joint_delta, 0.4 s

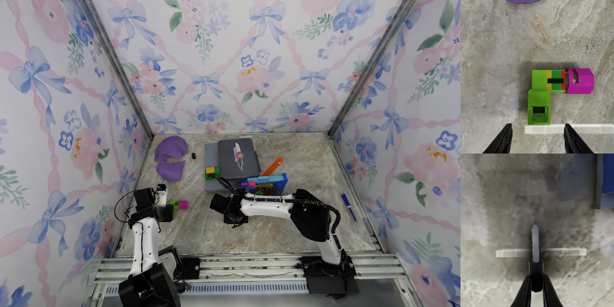R joints 66 122 87 -51 12 66, 197 56 25, 20 -2 -98, -2 -100 2, 13. L joints 24 54 29 -38 12 23, 215 365 80, 48 -1 -88, -2 -100 0, 52. Camera -116 85 900, 62 -1 -78, -1 -100 0

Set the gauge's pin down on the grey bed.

R500500505499504500487 L500500500500500500501
